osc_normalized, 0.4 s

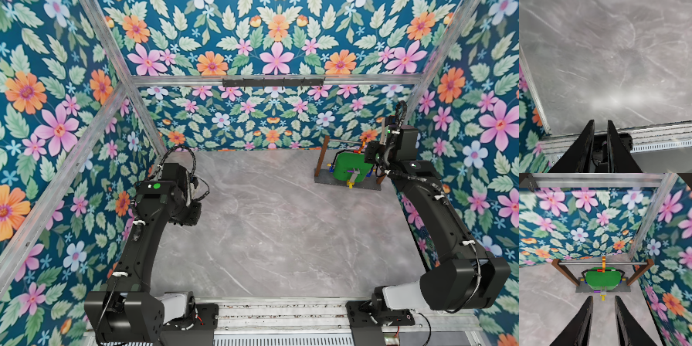R 438 -324 330, 85 -17 -50, -19 -98 2, 30. L 251 294 205, 25 -4 -97, -17 -98 0, 18. Camera -114 71 888, 63 0 -78, -2 -100 -1

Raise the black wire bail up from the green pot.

[-0.005, -0.001, 0.001, 0.000, 0.000, 0.000, 0.37, 0.000, 0.000, 0.000, 0.000, 0.000, 0.000, 0.62]
